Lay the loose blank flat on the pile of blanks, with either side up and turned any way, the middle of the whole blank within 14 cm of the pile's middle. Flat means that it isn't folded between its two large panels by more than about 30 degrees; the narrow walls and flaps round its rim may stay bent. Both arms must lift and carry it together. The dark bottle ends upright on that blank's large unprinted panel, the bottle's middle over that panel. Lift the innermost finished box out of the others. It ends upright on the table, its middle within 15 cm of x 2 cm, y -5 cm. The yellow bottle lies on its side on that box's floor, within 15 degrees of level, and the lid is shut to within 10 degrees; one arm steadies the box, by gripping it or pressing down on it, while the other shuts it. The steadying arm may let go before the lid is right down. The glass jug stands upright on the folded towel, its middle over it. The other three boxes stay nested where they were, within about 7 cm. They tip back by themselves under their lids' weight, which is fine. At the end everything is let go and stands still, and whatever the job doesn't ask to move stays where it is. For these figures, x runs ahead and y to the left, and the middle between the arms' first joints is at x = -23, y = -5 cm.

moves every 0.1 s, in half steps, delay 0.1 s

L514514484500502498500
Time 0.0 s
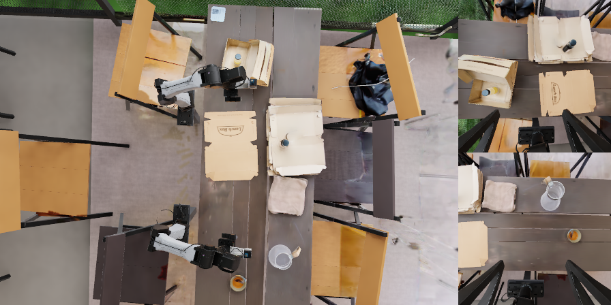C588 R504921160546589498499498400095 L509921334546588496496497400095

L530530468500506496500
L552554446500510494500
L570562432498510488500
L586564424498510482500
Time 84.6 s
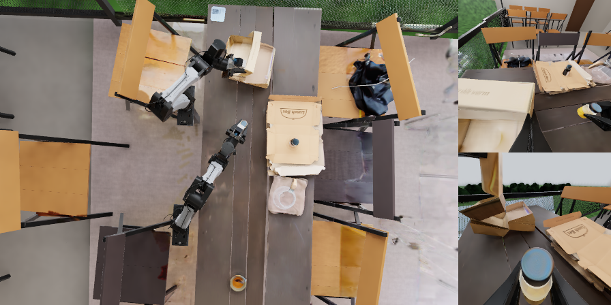C588 R515970305551518584586500448037 L515933356589541482481497402001

L502488502
R500504500 L502492502
R498504502 L502494502
R500504500 L502496502
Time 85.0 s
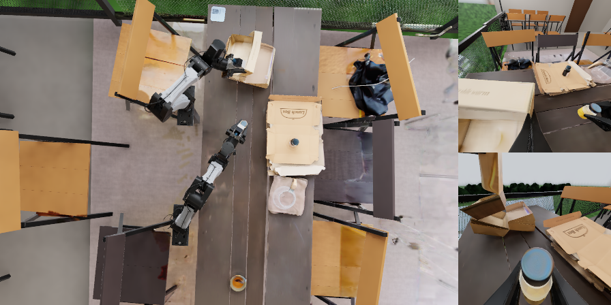C588 R515970305551518584585500448037 L515931356590540481480499402001

hold
hold
R498504500
hold
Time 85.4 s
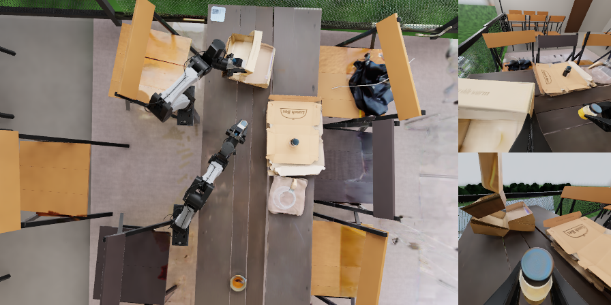C588 R515970305551518584585500448037 L515931356590539482480499402001

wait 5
R504504480496506508490 L490484480500510500500
R508504460492512518490 L480466458500518500500
R514500428488522532490 L464442418500536502500
R526480402488532540490 L450432384496550502500
R534466386488540544490 L434452352494564504500
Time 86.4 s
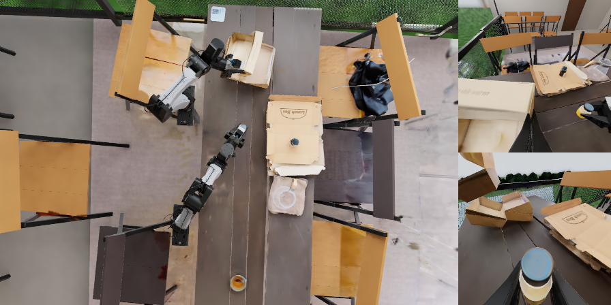C588 R514975298552530580583506444037 L513923352589539477473504404001

R536474378486544548490 L424482330490574508500
R530496374482544554490 L416518320486578510500
R522518368476542560490 L414532322486578510500
R516528364474542562490 L412534326488576508500
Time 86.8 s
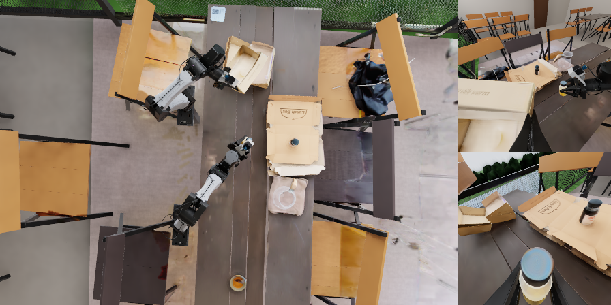C588 R521968281559545567567520428037 L505918330576541449442505419001

R512526362472542562490 L410536330488574506500
R510514366474542562490 L412538338488572508500
R510500372478540560490 L416536346488570510500
R506492372480540560490 L426532356488566510500
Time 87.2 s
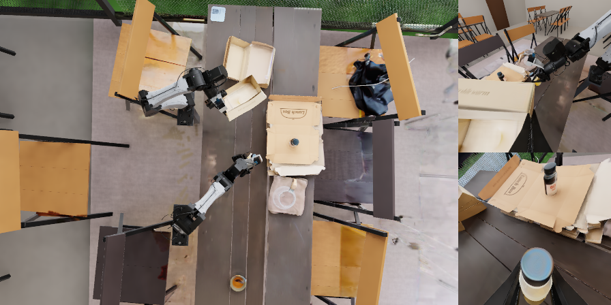C588 R525973260554569547542526413037 L491922302547541422413506450001

R500494372478538560490 L434534362490562512500
R494496370478538562490 L444540368494556512500
R488498372478536562490 L452544368498554510500
R484508372478536564490 L458558372500550508500
